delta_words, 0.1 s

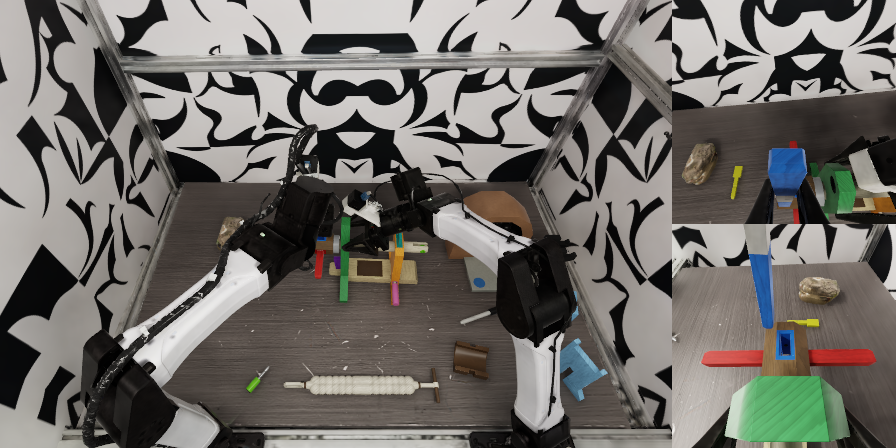R 26 710 543, -86 50 4, 5 0 100, 64. L -53 572 522, 5 45 89, 100 5 -8, 15. Camera 882, 0 78 63, 100 0 0

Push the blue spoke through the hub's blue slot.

R left 2 near 2 tipaway 0 close 14 L right 7 up 6 away 5 tipaway 4 ccw 1 tipright 3 close 15
